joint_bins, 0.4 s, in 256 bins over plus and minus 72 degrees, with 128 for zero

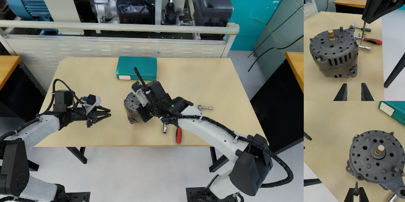R joints 42 90 76 -33 0 1, 326 -19 206, 51 46 -73, 66 -75 -1, 8. L joints -5 90 50 -8 67 44, 327 127 169, 19 -94 -29, -98 -20 2, 18. Camera -82 -37 844, 57 -4 -82, -4 -100 2

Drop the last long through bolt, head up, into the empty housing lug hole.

128 128 128 128 128 128 0 128 128 128 128 128 128 49
